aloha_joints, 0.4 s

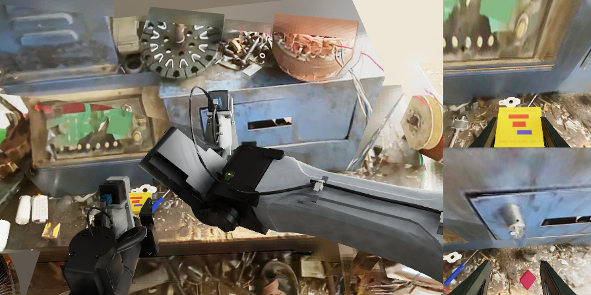R joints 42 87 66 -36 45 46, 347 -75 195, 76 -27 -60, -32 -95 2, 54. L joints -23 79 18 42 -5 -2, 344 98 119, 89 -29 -34, -31 -95 0, 47. Camera 3 -2 712, 56 -11 -82, -29 -95 -8
[-0.408, 1.383, 0.311, 0.727, -0.086, -0.027, 0.51, 0.730, 1.527, 1.147, -0.627, 0.784, 0.810, 0.58]

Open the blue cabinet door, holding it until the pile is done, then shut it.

[-0.408, 1.383, 0.311, 0.727, -0.086, -0.027, 0.47, 0.722, 1.534, 1.169, -0.628, 0.807, 0.821, 0.57]
